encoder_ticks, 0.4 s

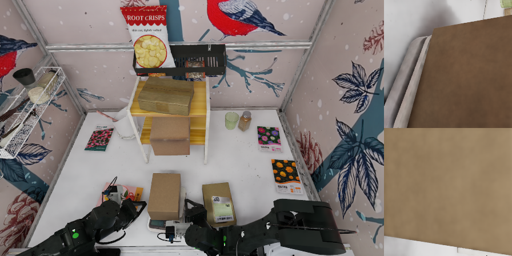R joints 85 80 16 30 49 -48, 154 -33 92, 80 46 -38, 44 -3 90, 46. L joints -53 27 7 -13 -10 -80, 166 132 96, 63 -56 -53, 20 -54 81, 0. Camera -128 -56 876, 65 0 -76, -1 -100 -1
3013,2962,2226,2387,2605,1502,46,1441,2354,2133,1899,1931,1133,0

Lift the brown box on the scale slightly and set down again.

3012,2962,2227,2377,2602,1502,46,1441,2354,2133,1899,1930,1133,0
